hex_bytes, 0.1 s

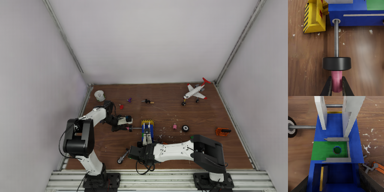R -9 823 305, 0 71 70, 100 0 0, 72. L -155 823 406, 58 81 -1, -1 -1 -100, 17. Camera 879, -3 77 64, 100 4 0

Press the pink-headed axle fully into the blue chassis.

80080080080080080056482980281C800800800D57
